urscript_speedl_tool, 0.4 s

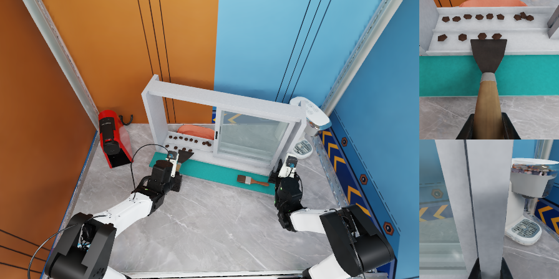R 317 740 475, 23 10 97, 97 0 -23, 17. L -118 800 451, 18 64 74, 97 1 -25, 27. Camera 901, 3 78 62, 100 -3 0

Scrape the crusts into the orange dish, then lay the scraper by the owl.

speedl(in_tool([0.000, 0.000, 0.000, 0.00, 0.00, 0.00]), a=5) # right
rq_move(255) # right
speedl(in_tool([0.007, 0.002, 0.036, -0.01, 0.18, -0.01]), a=5) # left
rq_move(255) # left
